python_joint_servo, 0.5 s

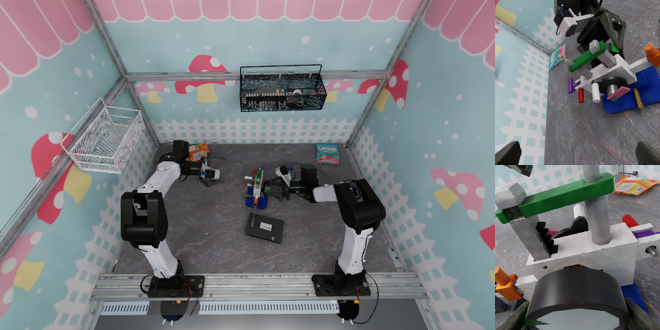R joints 13 113 53 27 -63 -17, 379 -62 88, 16 96 -25, 95 -22 -24, 73. L joints -1 102 79 -37 66 107, 394 147 200, 19 -92 -35, -70 13 -70, 93. Camera -125 46 876, 63 -1 -78, -1 -100 0
right.servo_j([0.230, 1.980, 0.933, 0.463, -1.105, -0.292])
right.gripper.move(0.073)
left.servo_j([-0.015, 1.786, 1.372, -0.639, 1.156, 1.871])
left.gripper.move(0.093)

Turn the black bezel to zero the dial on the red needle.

right.servo_j([0.226, 1.987, 0.937, 0.460, -1.121, -0.278])
right.gripper.move(0.093)
